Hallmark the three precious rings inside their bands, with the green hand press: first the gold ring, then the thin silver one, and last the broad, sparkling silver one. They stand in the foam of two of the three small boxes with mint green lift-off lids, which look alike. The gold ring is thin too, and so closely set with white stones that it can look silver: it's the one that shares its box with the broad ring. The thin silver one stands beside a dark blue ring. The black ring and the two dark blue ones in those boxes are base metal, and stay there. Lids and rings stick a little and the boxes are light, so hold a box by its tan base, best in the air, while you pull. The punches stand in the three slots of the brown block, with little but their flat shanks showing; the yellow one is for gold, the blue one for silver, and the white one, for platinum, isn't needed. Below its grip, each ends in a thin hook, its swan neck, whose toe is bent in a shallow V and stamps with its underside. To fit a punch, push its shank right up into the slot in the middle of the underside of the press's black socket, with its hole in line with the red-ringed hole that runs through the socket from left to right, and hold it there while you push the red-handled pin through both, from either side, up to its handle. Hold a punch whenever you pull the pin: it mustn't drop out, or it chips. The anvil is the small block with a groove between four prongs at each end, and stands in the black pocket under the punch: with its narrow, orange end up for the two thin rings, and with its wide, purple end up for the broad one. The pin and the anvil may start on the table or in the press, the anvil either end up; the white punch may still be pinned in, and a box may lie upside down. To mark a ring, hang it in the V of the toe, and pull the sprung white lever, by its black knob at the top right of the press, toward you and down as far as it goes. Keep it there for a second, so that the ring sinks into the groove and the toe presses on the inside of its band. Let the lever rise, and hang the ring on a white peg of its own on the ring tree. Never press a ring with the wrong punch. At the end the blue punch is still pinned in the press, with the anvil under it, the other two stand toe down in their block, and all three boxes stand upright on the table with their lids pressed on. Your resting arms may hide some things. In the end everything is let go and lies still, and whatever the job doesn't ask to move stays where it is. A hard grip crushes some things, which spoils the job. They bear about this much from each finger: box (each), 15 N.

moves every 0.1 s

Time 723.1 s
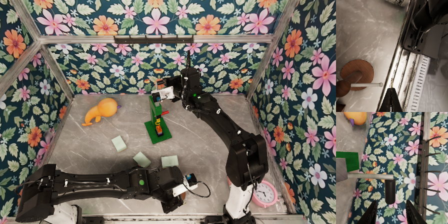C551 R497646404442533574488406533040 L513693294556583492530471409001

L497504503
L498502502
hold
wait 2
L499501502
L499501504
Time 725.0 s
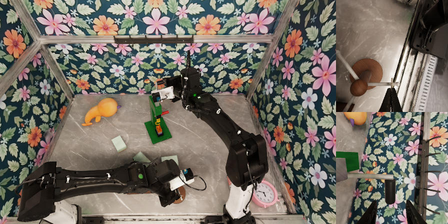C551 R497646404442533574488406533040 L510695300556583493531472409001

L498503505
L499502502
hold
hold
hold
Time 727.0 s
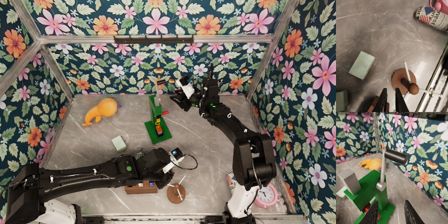C551 R506657398419522554556504583036 L504686322555576534556496417012

R502514489465497533500 L493483577535461489500
R501520489463496531500 L492485575535460488500
R500525489461495530500 L489485573535459488500
R500526489460495529500 L485482569535459487500
R500525489460494528500 L482477566535459485500
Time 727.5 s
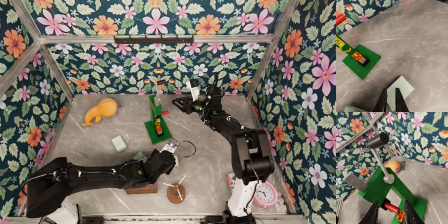C551 R508665396412514545544559568036 L502689346536551578584518449012

R498523489460494527500 L478476562535458484500
R497522488461494526500 L475475558534458484500
R495521488461494525500 L473476554532458485500
R493520489461494524500 L474473552531458484500
R491519490463495522500 L477472550529459483500
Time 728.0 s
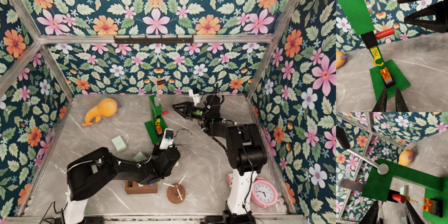C551 R507674394407506537518593530036 L496692368499518598598518498012

R488520490465495521500 L478477546526461483500
R489518491472495516500 L481485536520468486500
R488517491478495513500 L484491527515474488500
R491510491486496508500 L488491513510483492500
R494504492493497505500 L493490504507489494500
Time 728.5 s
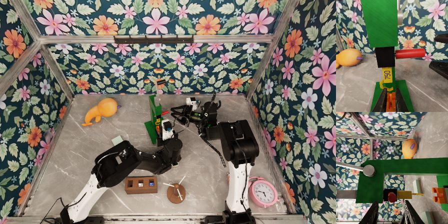C551 R504680394406501533501600500036 L492692381469500595595503531012

R497502492497498502500 L495490499504494496500
R497503493 L497491498503495497500
R497505493 L499494499501496498500
R498505493 L499495499501497498500
R498504494 L500497499
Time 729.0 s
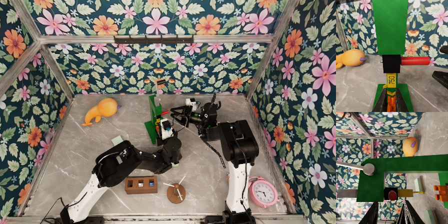C551 R504680393405500533500600498036 L491690381466498594594500534012

R498502496
R499500498
hold
hold
hold
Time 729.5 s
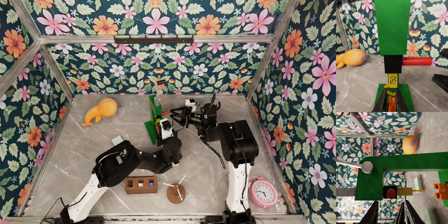C551 R504681392405500532500600498036 L491690381464498593593500536012

hold
hold
hold
R493499503 L501499500500500500528
R485499505 L501499500500500500528
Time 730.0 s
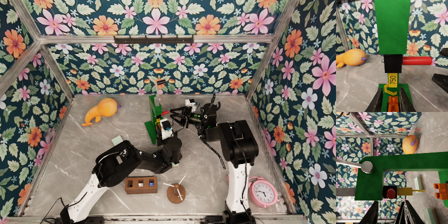C551 R503681392405500531500600498036 L491690381464498593593500536032

R479499507 L498499509500501499516
R478499511 L495500517
R487500513 L494501521
R495501513 L491501525
R501502511499503500500 L494504518
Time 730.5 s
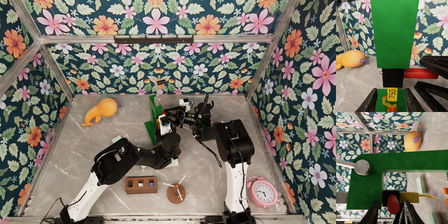C551 R496680392404500529500600499036 L489688386463498593593497537040

R501501510 L498506511
R501501510 L502508505498503501500
R501500510 L503508503498502501500
R501500508 L502507502
R501501505 L501505502
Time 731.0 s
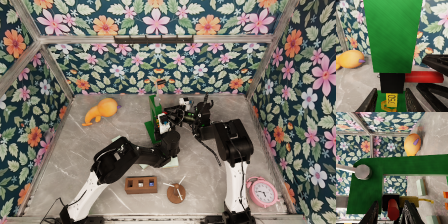C551 R496680394405500530500600499036 L489689388464499593593498536040

R501502503 L501504502
R501501501 L500504502
L500503501
L499502501
hold
